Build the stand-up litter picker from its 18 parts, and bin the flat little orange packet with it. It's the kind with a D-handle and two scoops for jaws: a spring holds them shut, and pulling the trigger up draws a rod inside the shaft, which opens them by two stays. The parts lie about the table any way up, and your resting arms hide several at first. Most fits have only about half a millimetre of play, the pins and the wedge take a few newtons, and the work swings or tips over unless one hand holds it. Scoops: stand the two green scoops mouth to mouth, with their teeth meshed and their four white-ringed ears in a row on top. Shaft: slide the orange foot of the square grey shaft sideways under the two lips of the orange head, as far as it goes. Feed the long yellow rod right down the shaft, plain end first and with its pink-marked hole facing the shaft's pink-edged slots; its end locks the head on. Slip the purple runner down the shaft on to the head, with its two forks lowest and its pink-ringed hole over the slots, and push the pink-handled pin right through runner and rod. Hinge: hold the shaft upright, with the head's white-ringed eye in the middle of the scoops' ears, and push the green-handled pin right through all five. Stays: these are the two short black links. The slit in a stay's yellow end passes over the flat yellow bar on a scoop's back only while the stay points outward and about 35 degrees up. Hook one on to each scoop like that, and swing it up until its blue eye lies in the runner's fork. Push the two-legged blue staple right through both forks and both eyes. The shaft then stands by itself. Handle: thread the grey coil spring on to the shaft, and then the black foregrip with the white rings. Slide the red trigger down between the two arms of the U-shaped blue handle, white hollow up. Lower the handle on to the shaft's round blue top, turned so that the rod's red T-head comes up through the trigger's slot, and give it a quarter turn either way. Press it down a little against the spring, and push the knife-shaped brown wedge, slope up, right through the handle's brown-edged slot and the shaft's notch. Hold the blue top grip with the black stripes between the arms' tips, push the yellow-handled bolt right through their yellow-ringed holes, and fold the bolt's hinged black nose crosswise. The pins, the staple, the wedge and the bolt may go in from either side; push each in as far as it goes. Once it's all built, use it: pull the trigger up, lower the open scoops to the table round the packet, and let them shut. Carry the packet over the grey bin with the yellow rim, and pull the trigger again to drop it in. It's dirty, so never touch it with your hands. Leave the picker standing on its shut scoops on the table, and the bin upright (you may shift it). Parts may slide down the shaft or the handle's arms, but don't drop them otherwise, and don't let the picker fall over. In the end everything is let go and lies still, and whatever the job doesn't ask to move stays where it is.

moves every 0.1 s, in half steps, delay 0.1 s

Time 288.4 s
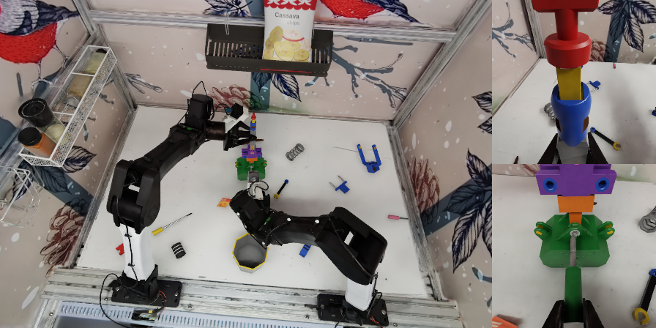C558 R509717361496551586600500505015 L510677389596526506506500400018

R501494507
R501494507
R503492506
R504494507
